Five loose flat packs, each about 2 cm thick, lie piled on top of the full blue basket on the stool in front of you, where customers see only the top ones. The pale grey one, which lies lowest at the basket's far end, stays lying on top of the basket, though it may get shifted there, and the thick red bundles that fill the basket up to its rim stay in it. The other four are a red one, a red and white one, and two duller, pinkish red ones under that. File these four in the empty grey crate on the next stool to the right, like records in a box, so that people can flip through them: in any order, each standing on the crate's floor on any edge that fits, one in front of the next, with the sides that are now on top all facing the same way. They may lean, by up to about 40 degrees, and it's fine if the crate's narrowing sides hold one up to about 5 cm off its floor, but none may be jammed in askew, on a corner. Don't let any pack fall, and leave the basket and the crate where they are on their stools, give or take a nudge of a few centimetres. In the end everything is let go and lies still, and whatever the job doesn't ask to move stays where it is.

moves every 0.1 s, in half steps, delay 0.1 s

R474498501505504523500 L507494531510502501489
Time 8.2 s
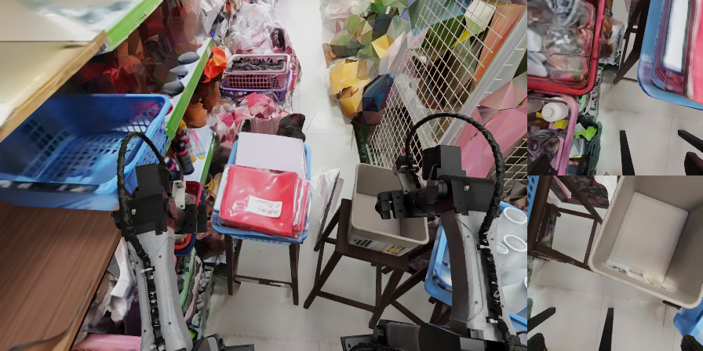C550 R581646350496588548600501506093 L445647343498588547600500505093

R448494500513510546500 L511490562518506500489
R426496492517514566495 L522490593526510501475
R415490484519516579495 L528496612528512499481
R415486482521518583494 L535498617528516497472
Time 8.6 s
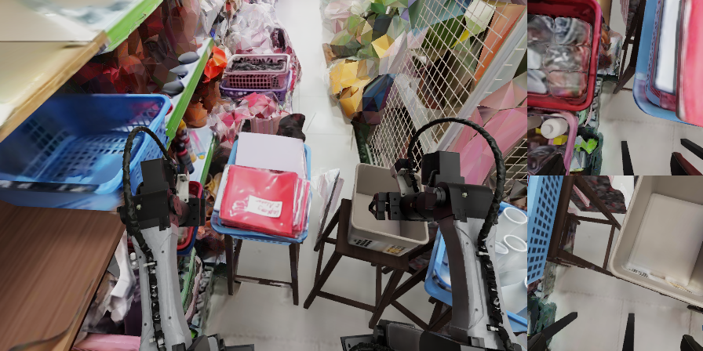C550 R576647350485585550599515504091 L446646348498586552600501502074

R417484485521520585500 L537496619531516495481
R421482487521520585495 L539492617531516495472
R425478489521520585500 L543492618531518495481
R430474492521522583495 L543490618531518495472
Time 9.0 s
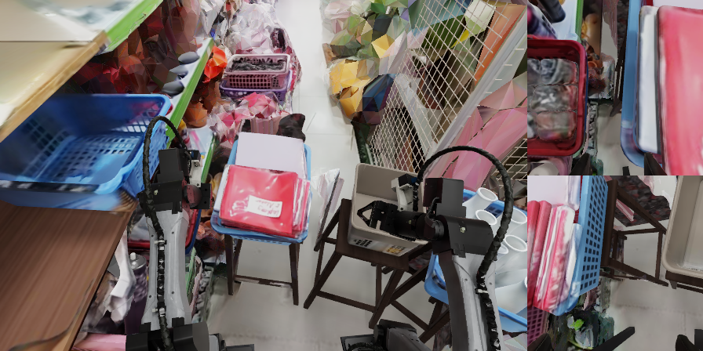C550 R564649345460568561584554495084 L452647367504579562600501493033

R434472495521524583500 L541490617531516495481
R436468495523524583500 L535506599527514497481
R436464495525524585500 L531518582525512497491
R440458495528522586495 L523530549516508498500
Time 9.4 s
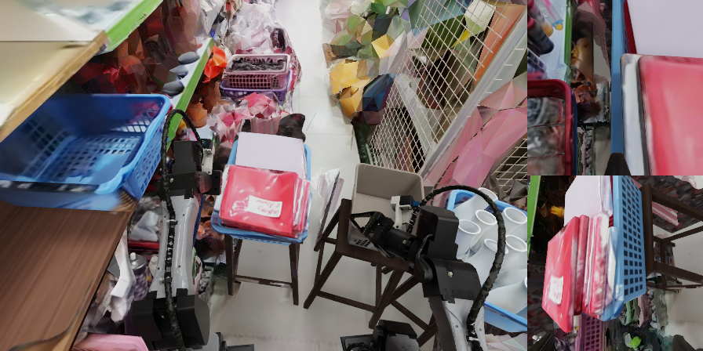C550 R555650341447545572557582491080 L458650382510572569599501485000

R448452498532524588495 L515538530508504497500
R461466508533522584500 L512538517504504498500
R474478515531520582500 L511536511
R484510520519516563500 L509522507504502498500
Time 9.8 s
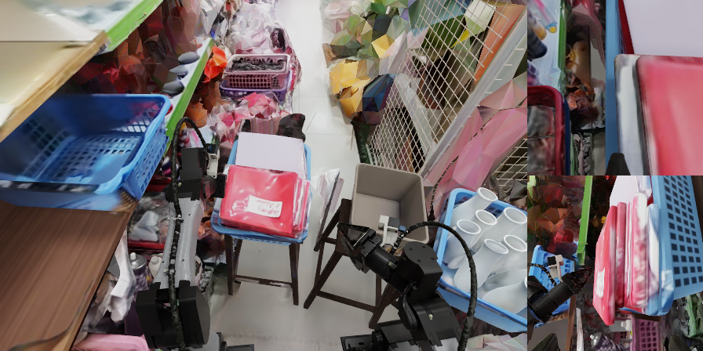C550 R544653337439515578521598498076 L459658385511571569599501484000

R486532517509510543500 L510506503504502498500
R495508511509508525500 L508492503
R501482506510506515500 L508492501
R506462505513506512500 L508492501
